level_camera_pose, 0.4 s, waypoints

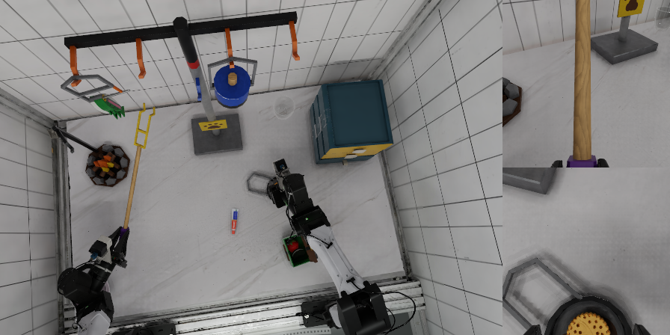R 95 1063 164, -27 77 58, 91 2 40, 60. L -382 1029 -1, 37 27 89, 93 -2 -38, 20. Camera 1164, 0 98 19, 100 0 0
R524766291473577558591502540060 L404757250537527589593498462020

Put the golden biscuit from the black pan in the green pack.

R527772285481588544593501538060 L404757250537527589593498463009
